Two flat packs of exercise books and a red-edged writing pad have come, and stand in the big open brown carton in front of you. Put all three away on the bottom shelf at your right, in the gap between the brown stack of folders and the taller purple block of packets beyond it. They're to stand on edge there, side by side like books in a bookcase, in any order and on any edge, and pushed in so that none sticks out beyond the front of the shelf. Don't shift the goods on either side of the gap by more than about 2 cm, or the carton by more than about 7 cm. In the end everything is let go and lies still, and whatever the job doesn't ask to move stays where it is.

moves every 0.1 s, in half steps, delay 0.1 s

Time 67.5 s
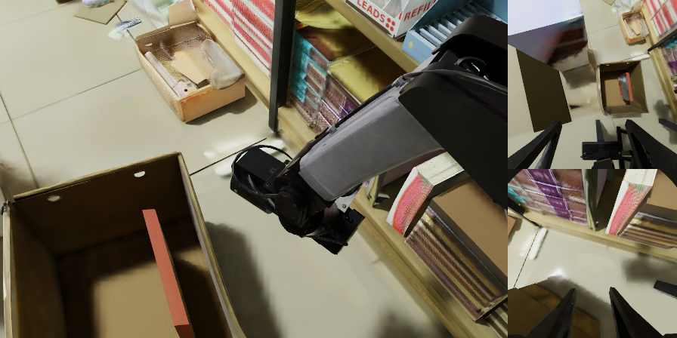C555 R529664342533583544578502438049 L399572297487587548597501524092

R318460474493406508500
R318480465493406504500
R319502454492412502500
R321522446492418497500
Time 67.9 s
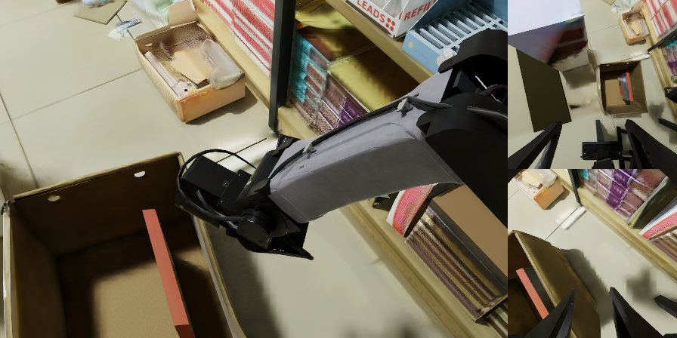C555 R501655335507584554599502484049 L399572297487587548597501524092

R325544439492426497500
R328554436493432499500
R351564442494442501500
R372572451495452503500
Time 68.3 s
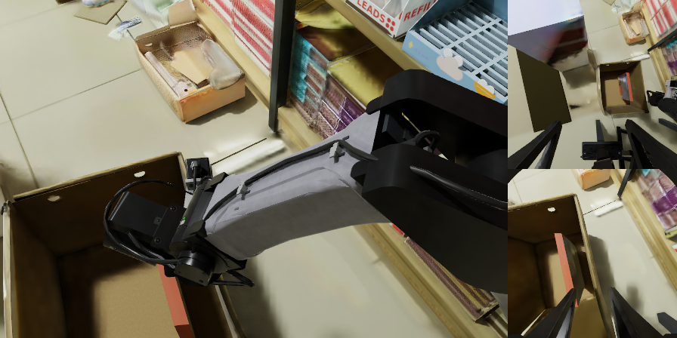C555 R477659325492585552598499518049 L399572297487587548597501524092

R406580465496464502500
R432584477496472502500
R450572485496480502500
R459558490497486504500
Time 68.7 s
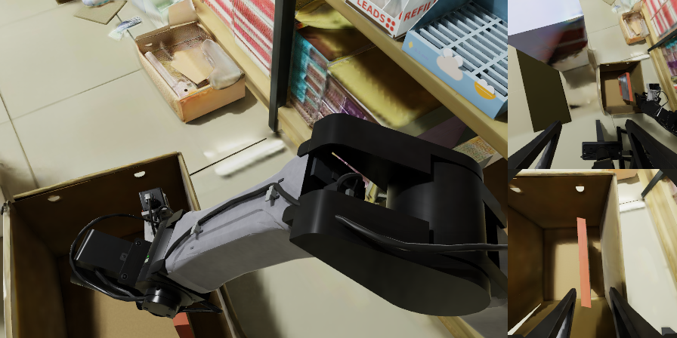C555 R470667321489585551595495530049 L399572297487587548597501524092

R460540492497490508500
R461528493497490511500
R463526494496492509500
R468526494497492508500
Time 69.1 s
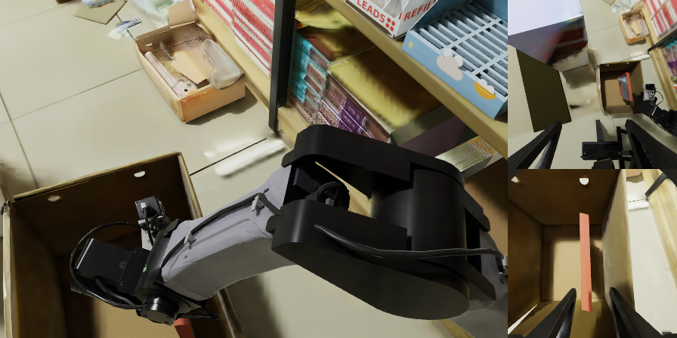C555 R468670321488585551595494532049 L399572297487587548597501524092

R470526495496494506500
R470528495496494506500
R470528495495494507500
R472528494496494506500
R472528494496494506500
R472528494496494506500
R472528494496494506500
R472528494496494506500
R477524494496494506500
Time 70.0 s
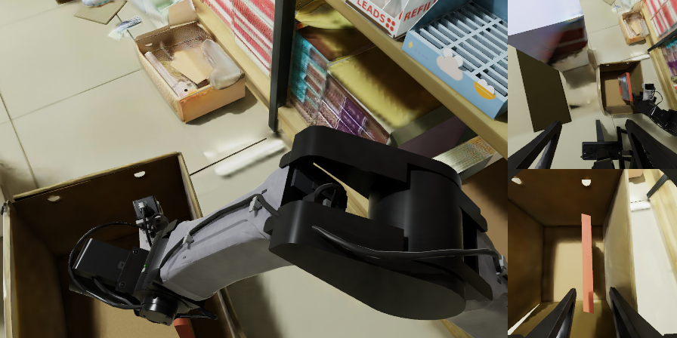C555 R467671321487585551594495533049 L399572297487587548597501524092

R481516494496494505500
R487504496496496505500
R487500497
R490500498
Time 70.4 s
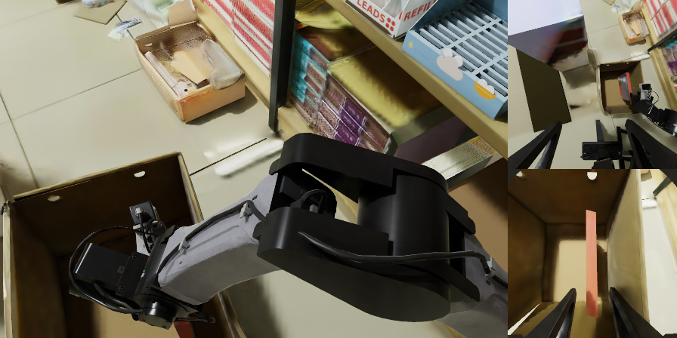C555 R466673320485585550594496535049 L399572297487587548597501524092

R493500499
R494502501
R496502500
R496502500
R496502500
R496502500
R496502500
R496502500
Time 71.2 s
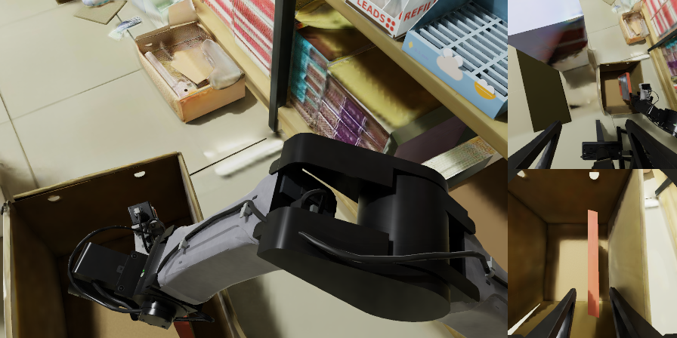C555 R465673320484585549594497535049 L399572297487587548597501524092

hold
hold
R504520503
R508536503
R511558503
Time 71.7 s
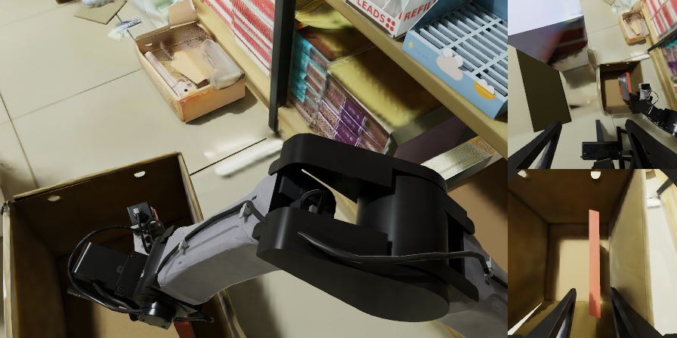C555 R464674320483585549594498535049 L399572297487587548597501524092

R516572501
R512576501
R505574502500502500500
R501568502
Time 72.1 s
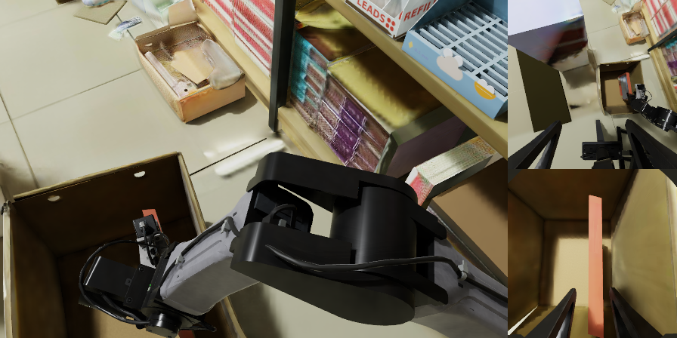C555 R465686320484586549593497536049 L399572297487587548597501524092

R493560504
R489544505501502506500
R489534505501500506500
R493518504
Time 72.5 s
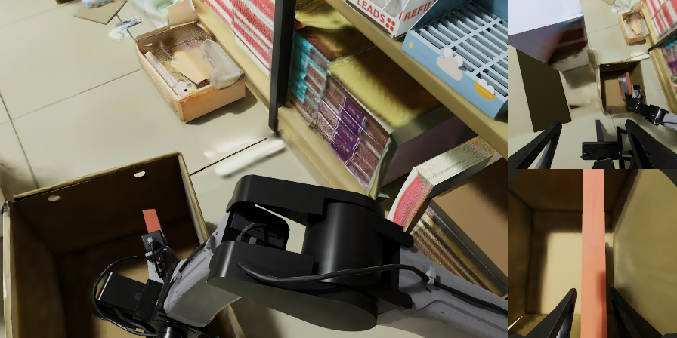C555 R466695320484586549593497536049 L399572297487587548597501524092

R493508504
R495502503
R496500505
hold
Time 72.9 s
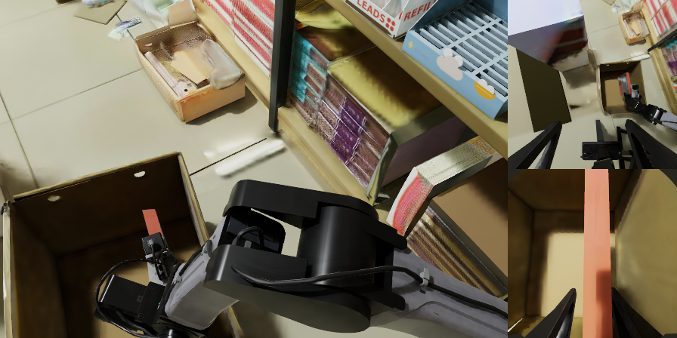C555 R465696320483585549593498536049 L399572297487587548597501524092

hold
R503502501
R504502503
R503504501
R504504503
R504504503
R504504503
R503502501
R503504501
R503504501
R504504503
R504502503
R503502501
R503502501
R503502501
R504502503
R504502503
R503502501
hold
R503502501
R503502501500502500460
R503502501500502500460
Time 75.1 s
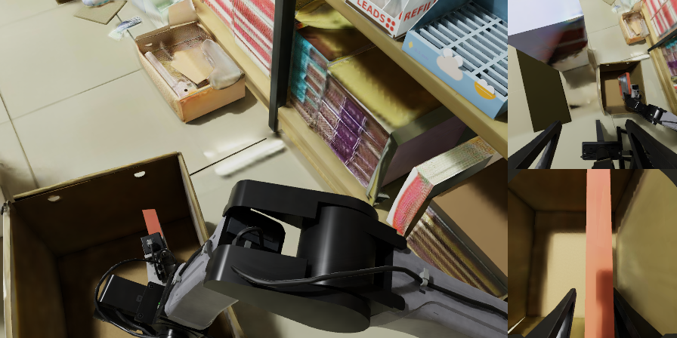C555 R464696320482585549593499536040 L399572297487587548597501524092

R503504501500502500471
R507506501500504500478
R507506501500504500478
R507506501500504500478
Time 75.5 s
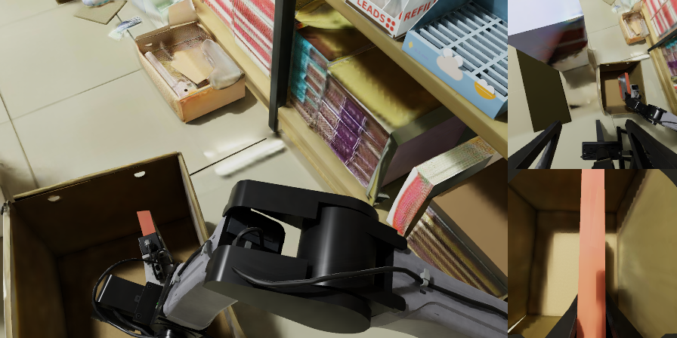C555 R464696320482585549593499537024 L399572297487587548597501524092

R507506501
R507506501
R507506501
R507506501
R507506501
R507506501
R507506501
R507506501
R504450512507508505490
R498394523516512510490
R502370521515512508490
R496346522515508508490
R476312528518506513490
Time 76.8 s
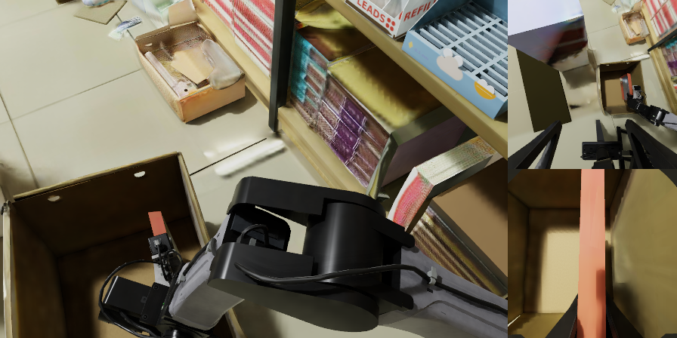C555 R469694319486586548594496534024 L399572297487587548597501524092

R465290532518504518490
R460262532520504521490
R465246532522504520490
R481246528519504515490
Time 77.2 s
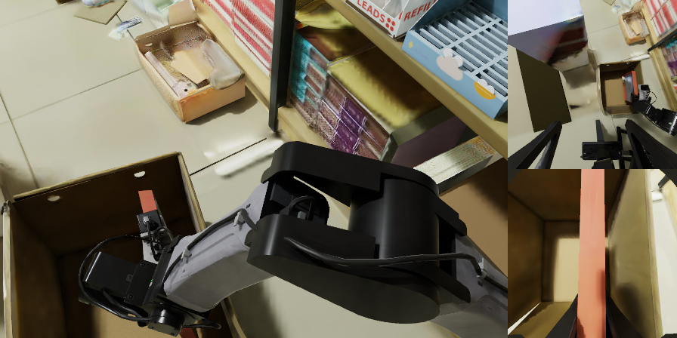C555 R466671319483586549594500534024 L399572297487587548597501524092

R489246526520506512490
R495246525519506511490
R503246523519504511490
R533250537519514511490
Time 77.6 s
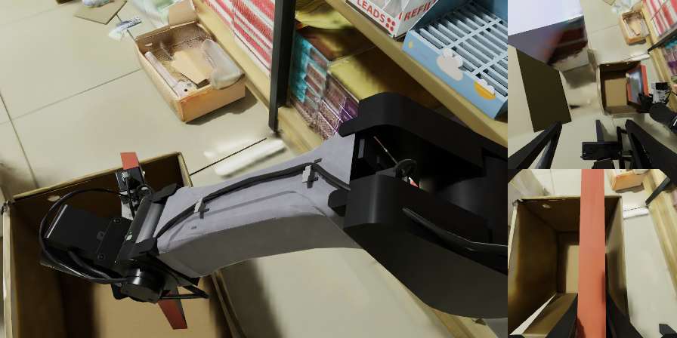C555 R464649320482585549594500533024 L399572297487587548597501524092

R562256551521524510490
R619304565520542503490
R667352580520558499490
R699396584521570496490
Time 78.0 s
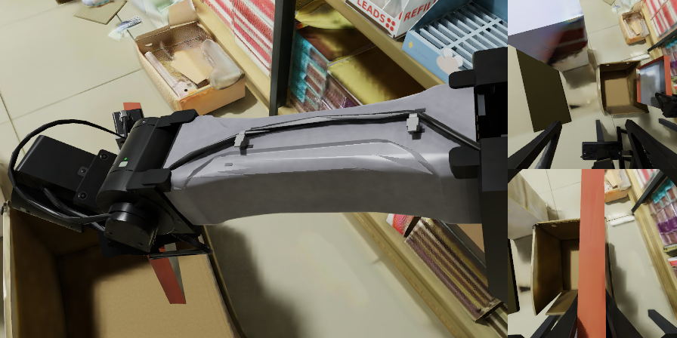C555 R473625325488585552598502519024 L399572297487587548597501524092

R711426583520574494490
R701448572520576494490
R689456562521576496490
R669484548521576493490
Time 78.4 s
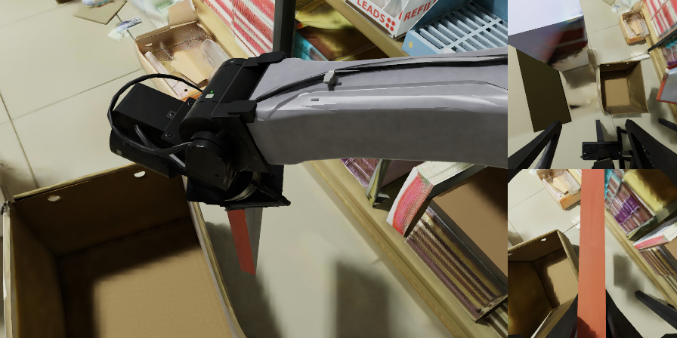C555 R502627337515585551598494481024 L399572297487587548597501524092

R656514537520576487490
R621546521520576490490
R590572510521578493490
R573594494516574492490
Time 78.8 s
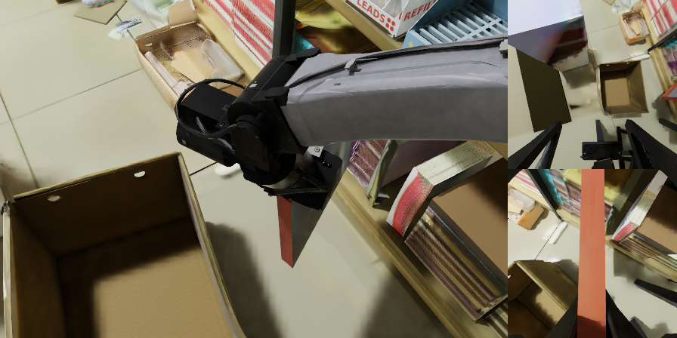C555 R520638341536584541582493443024 L399572297487587548597501524092

R565600482514570493490
R555578494512556494490
R548558507511544495490
R540534517511528495490
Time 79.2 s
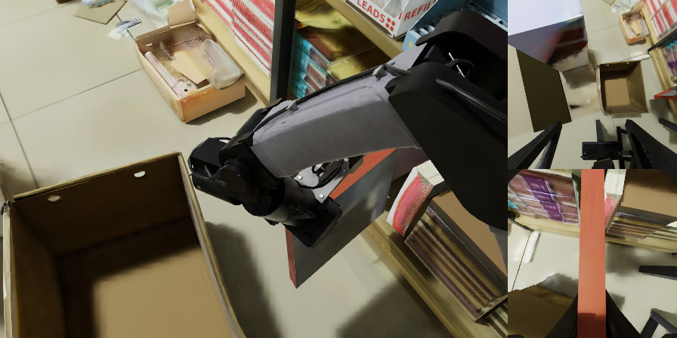C555 R526659339548583529560493421024 L399572297487587548597501524092

R537516519508516494490
R531494513506506490490
R530482505503502487490
R530474498501498484490
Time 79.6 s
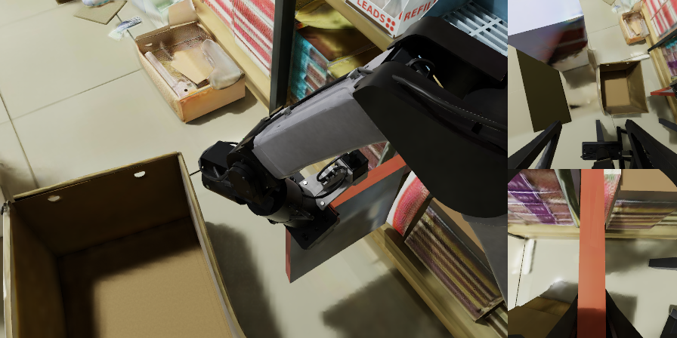C555 R527664342548583528553498416024 L399572297487587548597501524092

R532470497501498484490
R532470497498496483490
R532470497498496483490
R532470497498496483490
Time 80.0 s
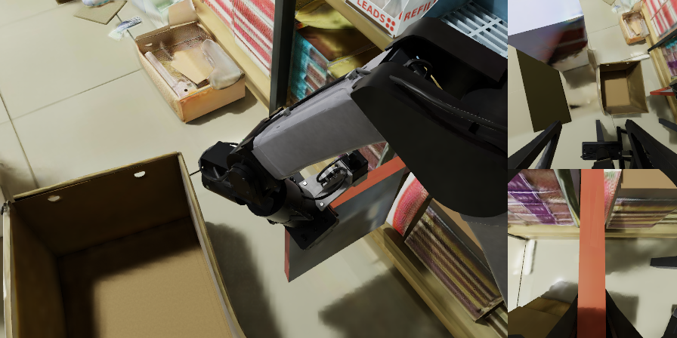C555 R527664342548583528553499415024 L399572297487587548597501524092

R532468497498496483490
R533470494498496483490
R532468497498496483490
R534468496498496483490
R533470494498496483490
R533470494498496483490
R532468497498496483490
R534468496498496483490
R534470496498496483490
R533468494498496483490
R533468494498496483490
R534468496498496483490
R534468496498496483490
R534468496498496483490
R533470494498496483490
R533468494498496483490
R533470494498496483490
R533470494498496483490
R521470505498494487490
R509470513498494492490
R498472523501494497490
R487472531502492504490
R489476535502492504490
R494480532501494502490
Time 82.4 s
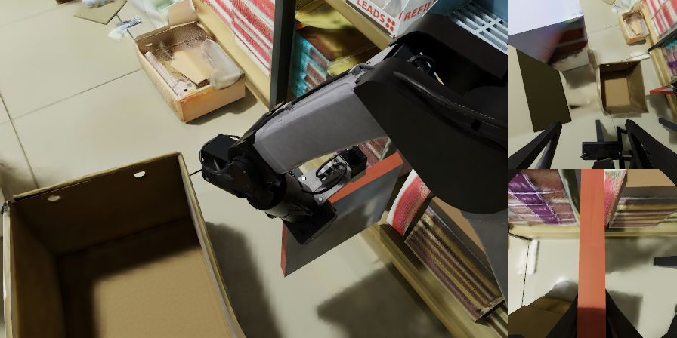C555 R525664345544585529553502415024 L399572297487587548597501524092

R509480527501494497490
R518480522501494493490
R518480513500494491490
R517480507500494491490
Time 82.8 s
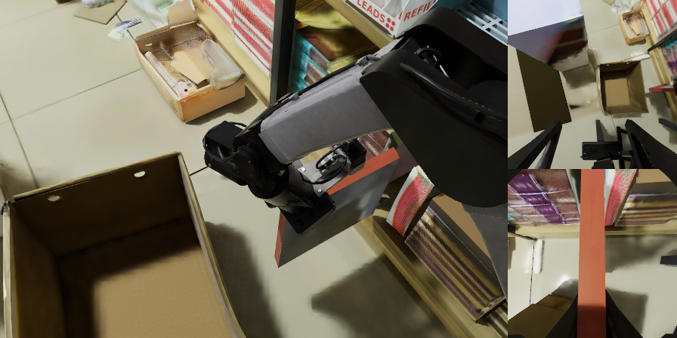C555 R525664348542586529552504414024 L399572297487587548597501524092

R515480503499492489490
R513480504499492489490
R515480503499492489490
R514480502499494489490
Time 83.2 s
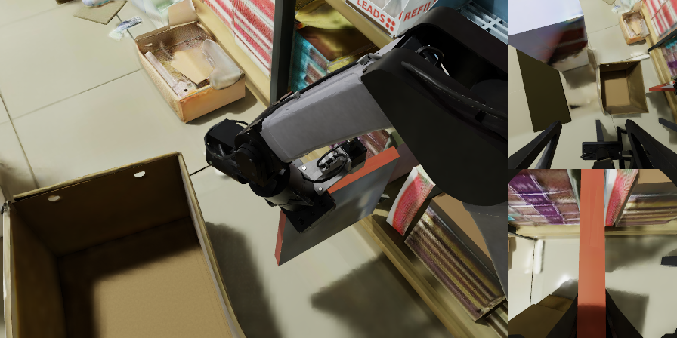C555 R525664348542586529552504415024 L399572297487587548597501524092

R515480503499494489490
R514480502499494489490
R514480502499494489490
R515480503499494489490
R514480502499494489490
R514480502499494489490
R514480502500494491490
R515480503499494489490
R515480503499494489490
R516480501499494489490
R514480502499494489490
R516480501499494489490
R516480501499494489490
R516480501499494489490
R514480502499494489490
R514480502499494489490
R514480502500494491490
R514480502500494491490
R516480501500496491490
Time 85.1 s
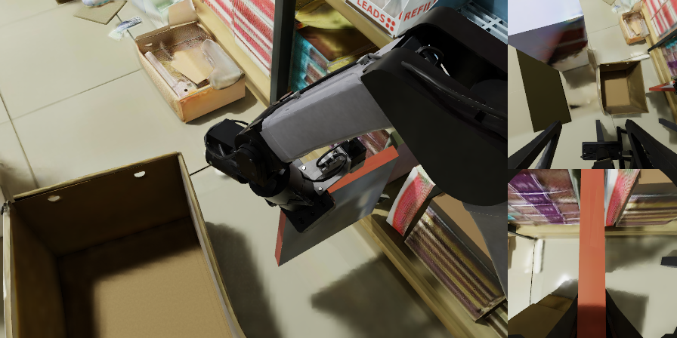C555 R525664348542586529553503415024 L399572297487587548597501524092

R526486493498496487490
R536490486494496485490
R539492484494496485490
R538490487494496485490
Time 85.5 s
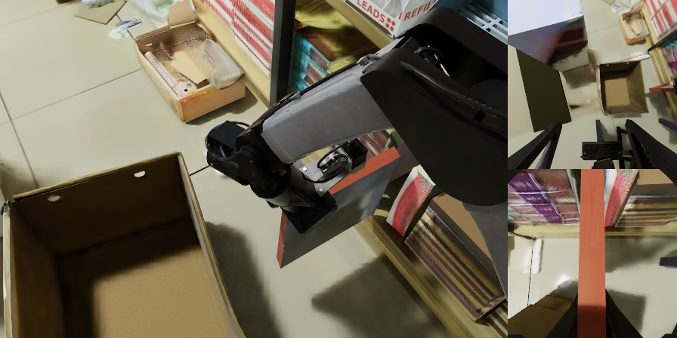C555 R526665348543586529553502415024 L399572297487587548597501524092

R536488495495496487490
R533488503496496488490
R536488509497498490490
R536488513497498490490
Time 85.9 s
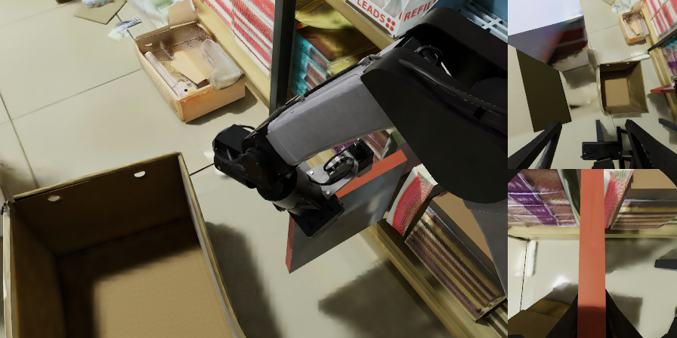C555 R530666347545585526552499415024 L399572297487587548597501524092

R534488514498498492490
R532486515498498492490
R531488513498496492490
R531488513498496492490
